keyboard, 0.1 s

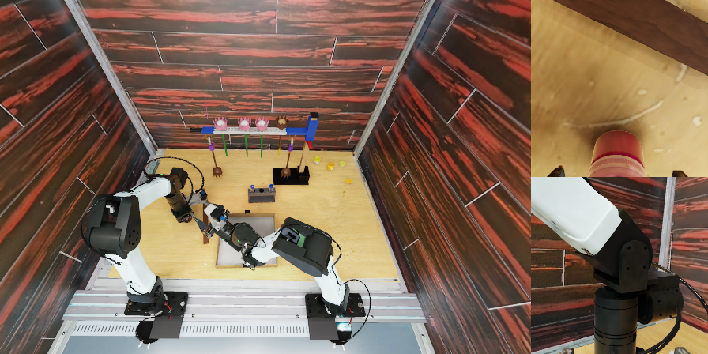R -209 630 362, -80 -29 53, 57 -7 82, 55. L -328 821 443, 0 100 3, 57 2 -82, 59. Camera 859, 2 78 63, 100 -2 0

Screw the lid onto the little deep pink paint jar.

L> r3
